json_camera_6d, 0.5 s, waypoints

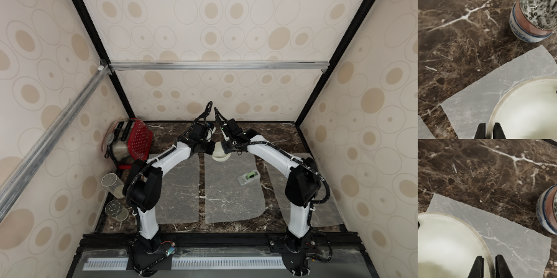R 105 33 904, -11 11 99, 92 -37 14, 9. L 16 40 919, 47 8 88, 85 24 -47, 8. Camera 881, 0 -63 -77
{"right": {"position": [0.105, 0.033, 0.904], "rotation": [-0.385, -0.921, 0.058, 0.917, -0.374, 0.138], "gripper": 0.009}, "left": {"position": [0.016, 0.040, 0.919], "rotation": [0.253, -0.966, -0.047, 0.847, 0.244, -0.471], "gripper": 0.008}}

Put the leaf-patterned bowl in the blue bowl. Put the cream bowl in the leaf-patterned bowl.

{"right": {"position": [0.106, 0.031, 0.904], "rotation": [-0.365, -0.929, 0.065, 0.926, -0.355, 0.129], "gripper": 0.000}, "left": {"position": [0.015, 0.039, 0.919], "rotation": [0.248, -0.968, -0.043, 0.849, 0.239, -0.471], "gripper": 0.032}}
